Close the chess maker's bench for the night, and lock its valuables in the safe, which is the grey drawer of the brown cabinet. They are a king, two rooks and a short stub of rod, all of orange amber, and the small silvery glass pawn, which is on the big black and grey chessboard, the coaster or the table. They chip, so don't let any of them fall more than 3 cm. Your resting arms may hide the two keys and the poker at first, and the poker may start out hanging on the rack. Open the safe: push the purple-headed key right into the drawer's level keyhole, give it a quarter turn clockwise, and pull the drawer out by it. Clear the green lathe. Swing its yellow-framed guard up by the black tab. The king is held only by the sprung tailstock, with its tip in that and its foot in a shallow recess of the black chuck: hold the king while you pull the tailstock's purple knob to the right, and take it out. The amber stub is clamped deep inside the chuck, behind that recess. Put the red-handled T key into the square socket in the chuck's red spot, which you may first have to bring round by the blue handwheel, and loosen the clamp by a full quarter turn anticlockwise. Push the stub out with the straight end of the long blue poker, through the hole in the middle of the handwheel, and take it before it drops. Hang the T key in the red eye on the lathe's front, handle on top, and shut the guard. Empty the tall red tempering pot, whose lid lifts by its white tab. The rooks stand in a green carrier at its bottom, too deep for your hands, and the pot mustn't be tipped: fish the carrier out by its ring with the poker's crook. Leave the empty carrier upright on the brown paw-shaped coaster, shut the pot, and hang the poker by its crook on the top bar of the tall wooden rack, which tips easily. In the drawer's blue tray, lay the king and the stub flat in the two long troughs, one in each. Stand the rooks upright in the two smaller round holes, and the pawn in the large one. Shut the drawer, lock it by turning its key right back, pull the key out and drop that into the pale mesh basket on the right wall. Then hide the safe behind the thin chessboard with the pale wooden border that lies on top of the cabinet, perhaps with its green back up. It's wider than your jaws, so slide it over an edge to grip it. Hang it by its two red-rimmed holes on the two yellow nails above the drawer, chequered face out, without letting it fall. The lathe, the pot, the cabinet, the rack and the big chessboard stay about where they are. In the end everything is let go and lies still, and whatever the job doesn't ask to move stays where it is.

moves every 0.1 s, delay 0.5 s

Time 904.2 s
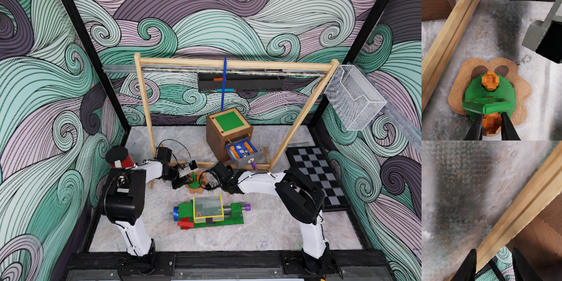C550 R519713376508570571453440565037 L473714366560577520529502404019

hold
L502499500
L502498500
L501498500
L501498501
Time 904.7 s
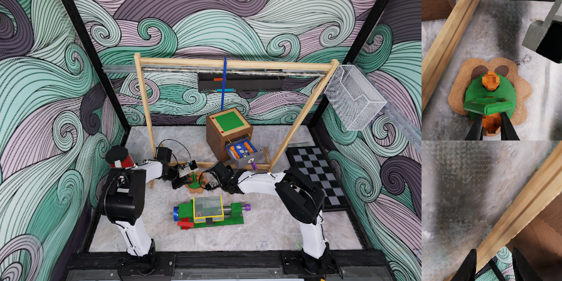C550 R519713376508570571453440565037 L473714367560577520529502404019

L501498501
L502498500
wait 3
L500491500
L500483500
L500484500
L500486500
L491475497
L483462496502499501500
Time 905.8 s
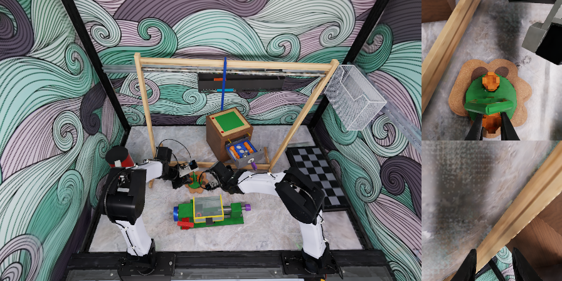C550 R519713376508570571453440565037 L473714367561577519528501404019

L472447501504493503500
L464441506505487505500
L462443505505481507500
L460447503504477509500
L479447504505480509500
